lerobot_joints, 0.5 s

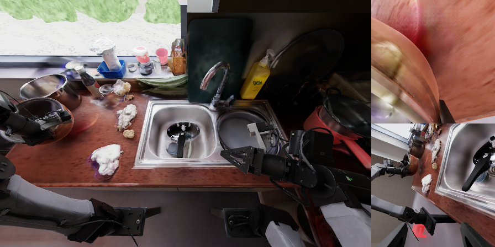R joints -14 45 36 -54 -66 4, 183 -131 399, 39 85 -35, 24 -46 -85, 70. L joints 47 108 89 -54 1 90, 283 562 308, 18 20 -96, -65 -71 -27, 16. Camera 55 -3 760, 55 1 -83, 1 -100 0
{"right_j1.pos": -14.2, "right_j2.pos": 44.9, "right_j3.pos": 35.7, "right_j4.pos": -53.6, "right_j5.pos": -66.3, "right_j6.pos": 4.4, "right_grip.pos": 76, "left_j1.pos": 47.5, "left_j2.pos": 108.2, "left_j3.pos": 89.0, "left_j4.pos": -54.4, "left_j5.pos": 0.8, "left_j6.pos": 89.8, "left_grip.pos": 17}

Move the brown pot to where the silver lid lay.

{"right_j1.pos": -14.2, "right_j2.pos": 44.9, "right_j3.pos": 35.7, "right_j4.pos": -53.6, "right_j5.pos": -66.3, "right_j6.pos": 4.4, "right_grip.pos": 76, "left_j1.pos": 51.6, "left_j2.pos": 107.1, "left_j3.pos": 82.5, "left_j4.pos": -54.4, "left_j5.pos": 0.4, "left_j6.pos": 90.0, "left_grip.pos": 0}
